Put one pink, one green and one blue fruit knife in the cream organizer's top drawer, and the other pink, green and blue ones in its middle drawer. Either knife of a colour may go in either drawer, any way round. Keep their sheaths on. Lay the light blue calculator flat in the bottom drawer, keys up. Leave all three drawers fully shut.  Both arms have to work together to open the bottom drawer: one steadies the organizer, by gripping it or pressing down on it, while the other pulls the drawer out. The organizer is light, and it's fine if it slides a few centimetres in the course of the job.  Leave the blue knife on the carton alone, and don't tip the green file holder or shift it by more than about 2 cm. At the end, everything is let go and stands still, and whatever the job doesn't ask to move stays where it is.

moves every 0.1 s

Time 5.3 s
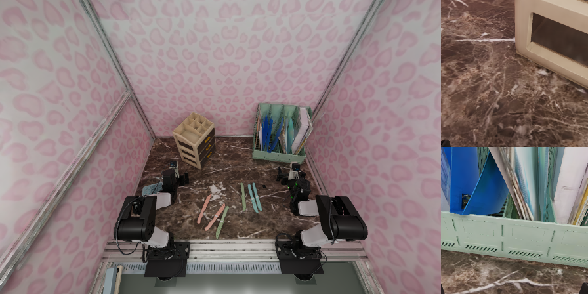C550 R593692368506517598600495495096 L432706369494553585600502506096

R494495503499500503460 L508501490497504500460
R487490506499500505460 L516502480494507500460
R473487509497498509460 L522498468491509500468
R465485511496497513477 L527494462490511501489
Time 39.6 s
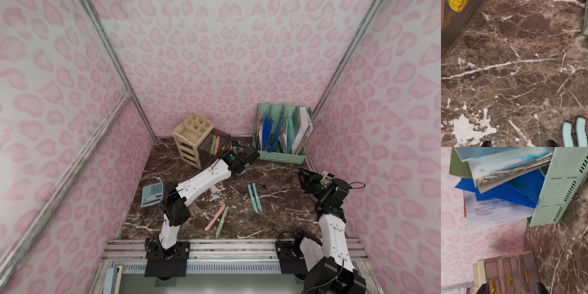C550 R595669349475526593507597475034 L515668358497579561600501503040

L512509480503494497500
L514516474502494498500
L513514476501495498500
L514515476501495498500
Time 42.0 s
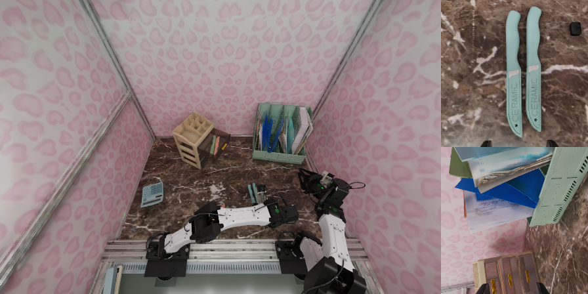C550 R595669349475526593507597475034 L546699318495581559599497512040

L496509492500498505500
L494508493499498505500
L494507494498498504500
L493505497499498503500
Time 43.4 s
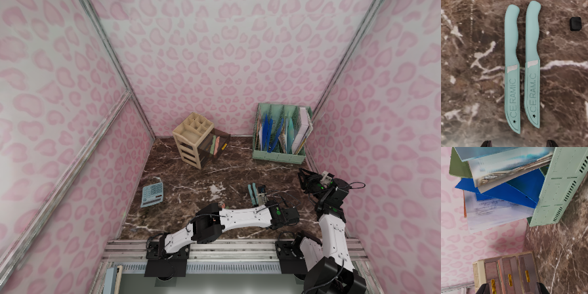C550 R595669349475526593507597475034 L546700317494581559599497513040

L494503498499499503500
L496502498
L497501499
hold
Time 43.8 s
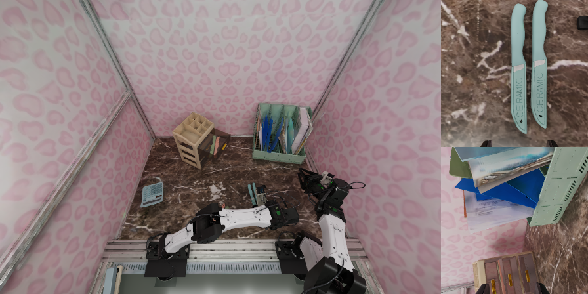C550 R595669349475526593507597475034 L545700316492581558599499514040

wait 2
L501512497
L502523495
L503537493
L506545491500499499500
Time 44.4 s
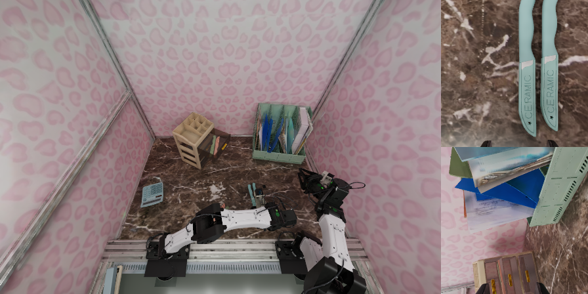C550 R595669349475526593507597475034 L543706316490581558599502515040

L509547490
L510546491
L509537495500500497500
L509528498500500496500
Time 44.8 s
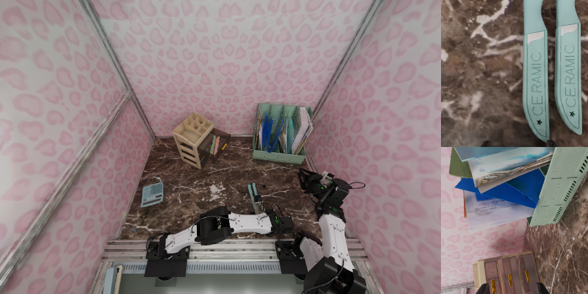C550 R595669349475526593507597475034 L543717313488581557599504515040

L508520501500500496500
L507515502
L505512503501500499500
L504510503
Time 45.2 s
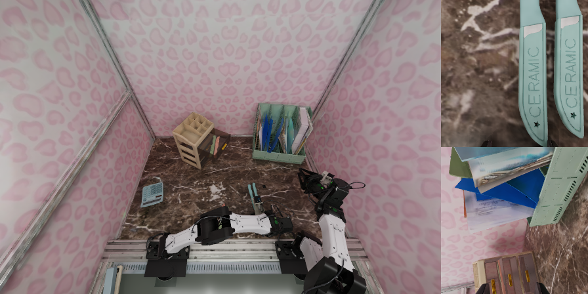C550 R595669349475526593507597475034 L544720313490581557599501515040

L505503508501501498500
L506496513501501497500
L505497520501501496500
L503497527500501497500
L501498531499501497500
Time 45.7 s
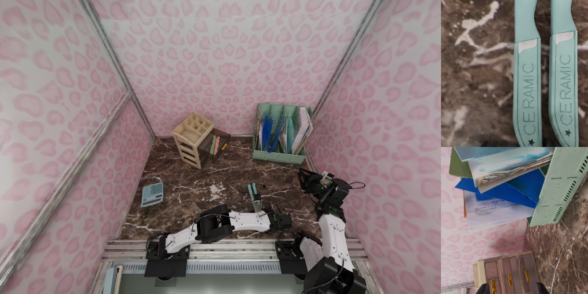C550 R595669349475526593507597475034 L544720317491581558599500515040

L500499532499501497500
L499500531
L499502529499502498500
L503502531499502498500
